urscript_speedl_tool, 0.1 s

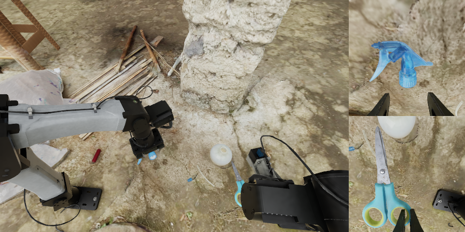R 205 476 45, -3 98 20, 98 -1 19, 8. L -108 563 199, 4 99 -10, 90 1 43, 52. Camera 622, -3 84 54, 100 4 0

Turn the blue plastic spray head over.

speedl(in_tool([0.000, 0.000, 0.000, 0.00, 0.00, 0.00]), a=5) # right
rq_move(255) # right
speedl(in_tool([0.005, -0.004, 0.064, 0.02, -0.61, -0.01]), a=5) # left
rq_move(112) # left
